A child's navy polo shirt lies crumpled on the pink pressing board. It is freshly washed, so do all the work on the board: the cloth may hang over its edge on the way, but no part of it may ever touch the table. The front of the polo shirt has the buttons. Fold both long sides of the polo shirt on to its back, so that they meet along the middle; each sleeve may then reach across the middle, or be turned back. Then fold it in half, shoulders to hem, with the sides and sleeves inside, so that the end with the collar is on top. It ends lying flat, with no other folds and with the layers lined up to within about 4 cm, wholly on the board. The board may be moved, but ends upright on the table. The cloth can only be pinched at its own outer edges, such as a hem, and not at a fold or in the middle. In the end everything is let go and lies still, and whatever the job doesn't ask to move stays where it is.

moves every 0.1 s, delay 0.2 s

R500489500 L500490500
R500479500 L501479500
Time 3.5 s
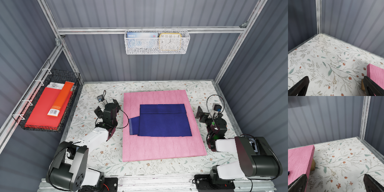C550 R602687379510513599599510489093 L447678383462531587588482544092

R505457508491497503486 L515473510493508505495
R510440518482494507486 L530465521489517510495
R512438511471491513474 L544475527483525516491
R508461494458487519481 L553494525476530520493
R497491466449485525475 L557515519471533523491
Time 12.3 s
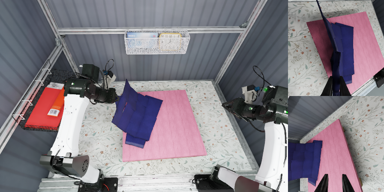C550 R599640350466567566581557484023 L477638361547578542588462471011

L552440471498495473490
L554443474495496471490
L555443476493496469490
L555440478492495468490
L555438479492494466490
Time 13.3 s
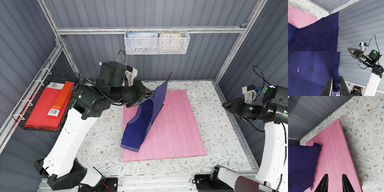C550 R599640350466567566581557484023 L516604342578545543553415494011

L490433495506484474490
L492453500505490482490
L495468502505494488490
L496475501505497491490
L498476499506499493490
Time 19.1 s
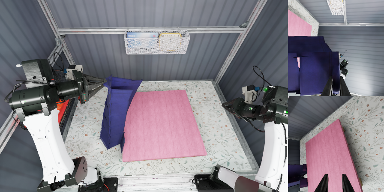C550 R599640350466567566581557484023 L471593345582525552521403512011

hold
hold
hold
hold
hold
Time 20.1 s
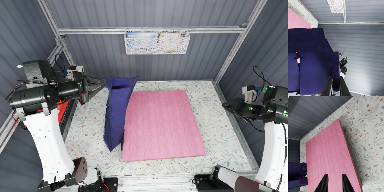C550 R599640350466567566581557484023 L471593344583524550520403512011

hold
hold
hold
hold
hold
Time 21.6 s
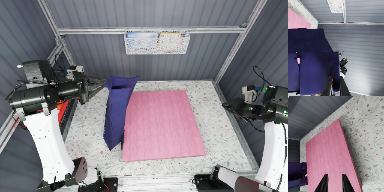C550 R599640350466567566581557484023 L471593344583524550520403512011

hold
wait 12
R494502508500499501504
R487505516500498502500
R468509530501497505512
R455512540502497508510
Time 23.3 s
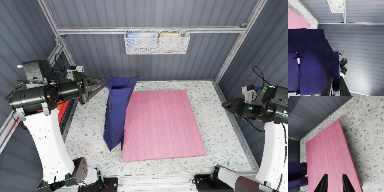C550 R597640351464567565581557485027 L471593344583524550520403512011

R444510543504498510514
R442507543506500512510
R438503537507502514513
R435500531507502516509
R432498522507502518512
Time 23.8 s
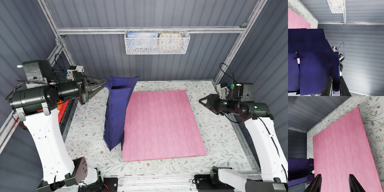C550 R572649362449563558575566494049 L471593344583524550520403512011

R430496515506502519508
R430496505505501521512
R430494499504501522508
R432494490502501524511
R433492484501500525508
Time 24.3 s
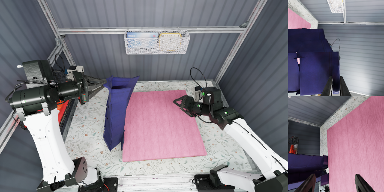C550 R542655360433552554561579499069 L471593344583524550520403512011

R437491475499499526511
R440490470497499527508
R442490465495498527512
R443491463494497528508
R445493477495499524505
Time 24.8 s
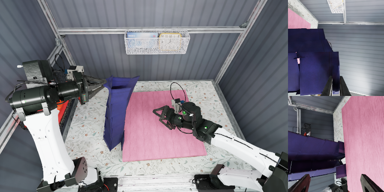C550 R516660345418537543540592497087 L471593344583524550520403512011

R447494492496501520500
R453492511499504516500
R458490520501504513500
R467479521504504511500
R475473516505503511500
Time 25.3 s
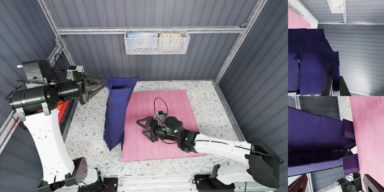C550 R496669338412530536528595488092 L471593344583524550520403512011

R485473509505503509500
R491478505504502507500
R494482504503502505500
R495484504503502505500
R495485504503502505500
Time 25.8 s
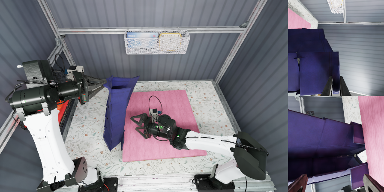C550 R491666341411525538522597490092 L471593344583524551520403512011

R495485503503502505500
R495487503502501504500
R497491502
R499496501
hold
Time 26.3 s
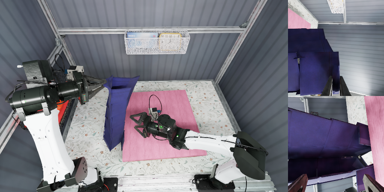C550 R490662342410520540518598492092 L471593344583524551520403512011

R500502500
R500503500
R500502499
R500502499
hold
hold
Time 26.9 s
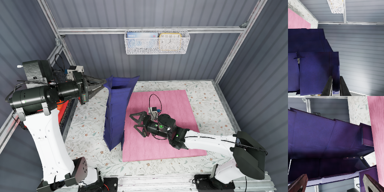C550 R489662342410519540518598492092 L471593344583524551520403512011

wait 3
R495501502
R489500504 L500499501
R476499509 L500498500500500498490
R467497513 L500496500500500497490
R461496513 L499494502500499495490
R460496511 L500489503501498495490
R469493495499498498500 L498484512500492493490
R478490480499495498500 L495479521498487492490
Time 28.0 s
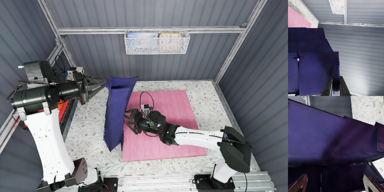C550 R476660346410518539517598493092 L470595346583523551516403517011

R496491469499494498500 L502478531494484491490
R507493466499494498500 L510476538492484491490
R520494467499495499500 L522481538492487493490
R529494468500496500500 L526484538494489495490
R531497468500496500500 L531491531499493498490
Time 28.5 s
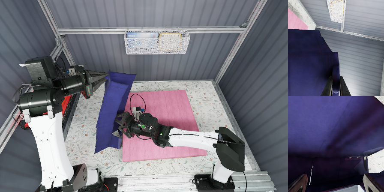C550 R471658336407520532519598493092 L474590354577522559505404528011

R530500468500495500500 L533494525504497500490
R527501469500495501500 L533495520507499502490
R526501471501495501500 L533495519509500502490
R520498477501496502500 L525496518508500502490
R514496483501497502500 L517495516507499501490
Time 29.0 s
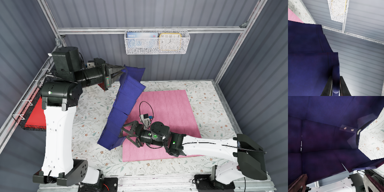C550 R482660324406522527521598494092 L489591361578525557507405531011

R508495490501498502500 L508492513507498500490
R506496494 L505490509507498499490
R505497497 L503490506506499499490
R505497497 L503490505506499499490
R505497497 L503490503505500499490
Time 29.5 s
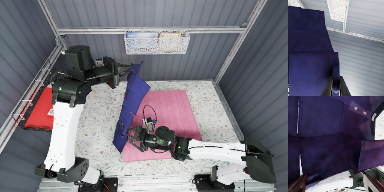C550 R485660320406521525521598494092 L492593364578525558509405529011

R505497497 L503490503505500499490
R504496498 L503491503505500499490
R502497498 L502492502504500499490
R500499499 L501495502
L500498501
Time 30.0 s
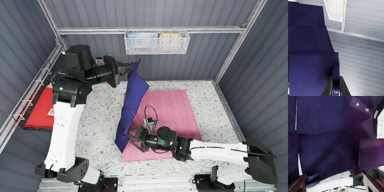C550 R486659320405520525519598495092 L493591364578522559509404525011

hold
hold
hold
hold
hold
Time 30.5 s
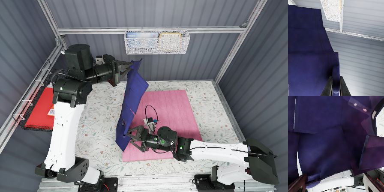C550 R486658320405520525519598495092 L493590365578521559508403524011

hold
hold
hold
hold
hold
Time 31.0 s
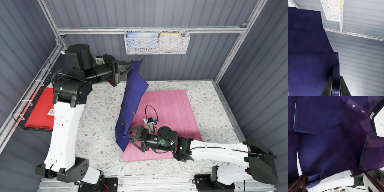C550 R486658320405520525519598495092 L493590365578521559508403524011

hold
hold
hold
hold
hold
hold
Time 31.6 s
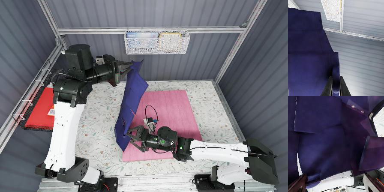C550 R486658320405520525519598495092 L493590365578521559508403524011

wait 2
R503501500 L500500500
R506501499 L501500500
R513501498 L502500499500500501490
R519497498 L502500498
R523492497 L504500497500500502490
R524490496 L504501497
R530492494 L509506493502500505490
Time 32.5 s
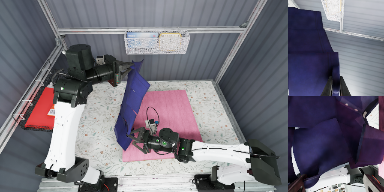C550 R490660318405521524520598495092 L494590364578522559508403524011

R536493492 L513511489503500507490
R541493489 L518517484504499509490
R543492488 L518517481506498510490
R544494487 L517513480508497510490
R544498487 L515509482510497509490
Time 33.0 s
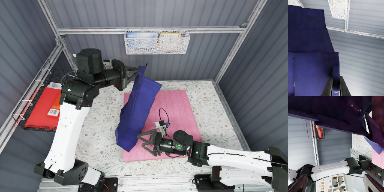C550 R503656313405518524518598496092 L502598361577529557517405526011

R542501488499501497500 L513509486510496509490
R540503489498501497500 L512509489510496509490
R530507492498501496500 L507505494509496507490
R522509495498501495500 L503500497508496505490
R511510498498501495500 L498495500507496502490
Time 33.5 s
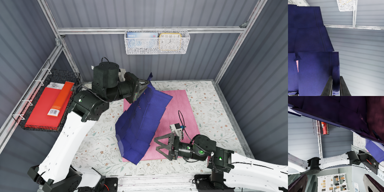C550 R519652308404515524515599497092 L511606353574535558529406521011

R506509501498502496500 L496492499506497501490
R504507502499502497500 L495491498505498500490
R504504502 L496491497505499500490
R503502502 L497491496505500500490
R503501502 L497491496504500500490
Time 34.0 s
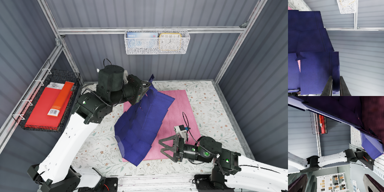C550 R522654307404518523518598496092 L511606354570536561530407520011

R503501503 L497493497503501500490
R502500503 L498495498
R501500502 L500497499
L500497500
L500497500
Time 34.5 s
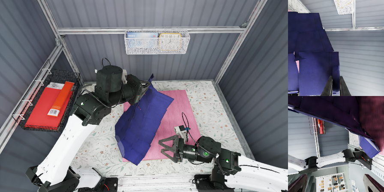C550 R522655307405520524519598495092 L510605353570534562531406517011

L500497500
L500498500
hold
hold
hold
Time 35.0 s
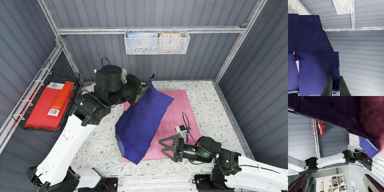C550 R522655308405520525519598495092 L510604353571533563530406516011

hold
hold
hold
hold
hold
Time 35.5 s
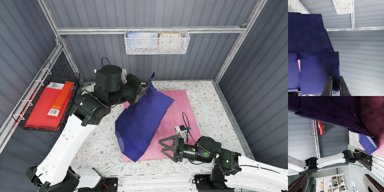C550 R522655308405520525519598495092 L510604353571533562530406516011

hold
hold
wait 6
R510499507503502498492
R520498513506504496492
R543498523512509490475
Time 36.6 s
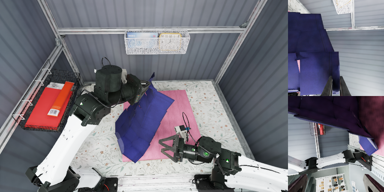C550 R523655308405520525519598496089 L510604353571533562530406516011

R559499527517511484479
R567496533518513475476 L505504501500499501490
R567493535516513469486 L511508502499499502490
R561494537509511464486 L523518505498497504490
R558498537503508462493 L532526508497496506490
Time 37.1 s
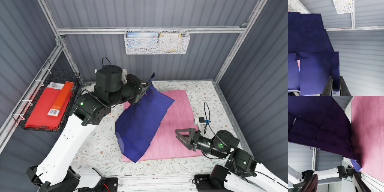C550 R546649325420524554534594508051 L511605353571534562531406516011

R557500534497505465490 L537531511496494507490
R558498529494504468493 L536535514495492508490
R562494520492502474489 L534535515496491509490
R563490514491501478493 L532531515497491508490
R561489507491500483491 L529529514499491507490
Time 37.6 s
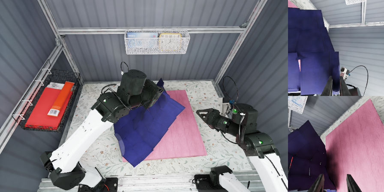C550 R575644346452552571570571494034 L528618354567546559541411522011

R555491501491499487494 L528530514500491507490
R536496494492496493495 L527532514501491507490
R520496490494494497500 L527534515501491507490
R503498488496493499500 L527536515501492508490
R494498491498493501500 L526536515501492508490
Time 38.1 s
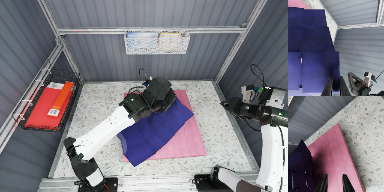C550 R601640352471566569580556480024 L542632358559554560549417527011

R491498493499494502500 L526536515501492508490
R492497495499496503500 L525537514502492508490
R493496496500497503500 L523539513501492508490
R494496497500497503500 L522541512501493509490
R495496498500498502500 L520542513501493509490
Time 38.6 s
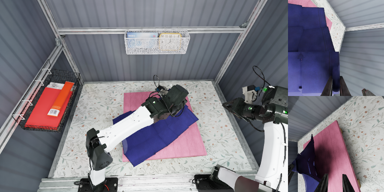C550 R600641350468568566581555482024 L554648363550561562557423530011

R497497499 L518544512500494510490
L516546512500494510490
L516547511500494511490
L513545509500495510490
L510543507499495510490
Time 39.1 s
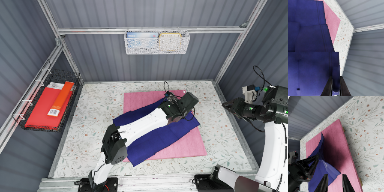C550 R599640350466567566581557484024 L564666367541566563563430533011

L505541506499496510490
L503538506499496509490
L500538505498496510490
L500537504498497510490
L498531502498497509490
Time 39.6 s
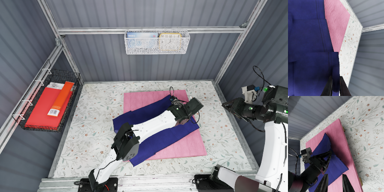C550 R599640350466567566580557484024 L569679370536570562567435535011

L494527500498497509490
L491519499499497508490
L491514499500497507490
L490513498500497507490
L490513498500497507490
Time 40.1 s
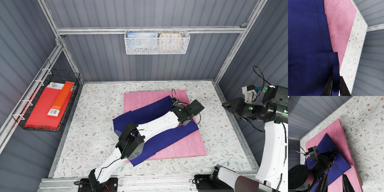C550 R599640350466567566580557484024 L571685371534572561569437536011

L490513498500497507490
L491513498499497507490
L492513498499498506490
L493512498499498505490
L496508499499499503490
L497506499
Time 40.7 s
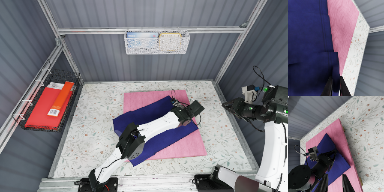C550 R599640350466567566580557484024 L570686371530573562570439537011

L498506499
L499504499
L499503499
L500502500
hold
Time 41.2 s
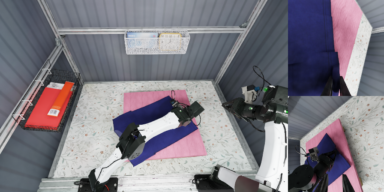C550 R599640350466567566580557484024 L569687371528574562571441538011

hold
hold
L501499500500500500508
L500498499
L500497498500500500514
L500496498500500500506
